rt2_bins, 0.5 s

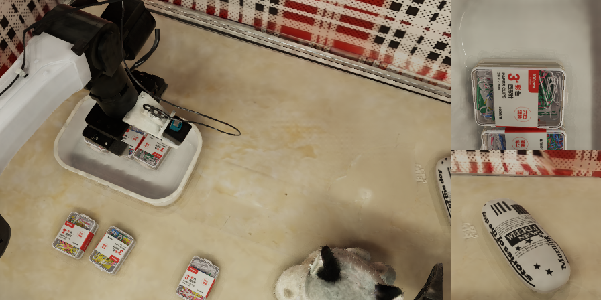R 378 -303 110, 98 -4 -22, -3 -100 5, 90. L 439 253 113, 5 -10 -99, -99 14 -6, 85. Camera 169 -13 787, 38 16 -91, 36 -93 -1

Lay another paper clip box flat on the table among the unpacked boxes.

0 128 128 128 128 128 128 0 130 124 88 121 123 129 15
